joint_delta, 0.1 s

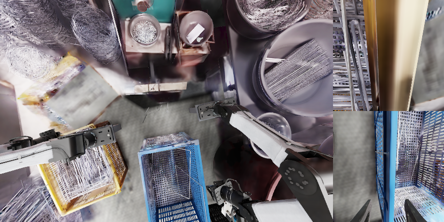R joints 171 117 69 -28 14 -9, -392 -204 -19, -18 28 -94, 6 96 27, 50. L joints 83 135 37 15 2 -15, 37 568 -182, 5 11 -99, 99 13 7, 13. Camera 55 1 554, -2 -10 -99, -22 -97 10

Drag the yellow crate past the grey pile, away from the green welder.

R500500500500500500501 L565433472434491532487
